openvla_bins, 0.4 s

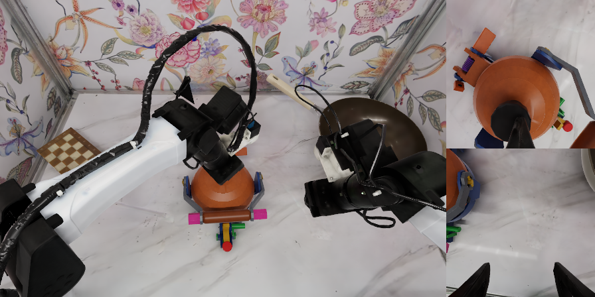R 215 106 562, -7 27 96, 98 -14 11, 70. L 6 50 622, 26 37 89, 63 64 -44, 0. Camera 696, 1 -58 -81

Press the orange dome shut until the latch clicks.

128 128 128 128 128 128 191 132 126 129 132 132 127 0
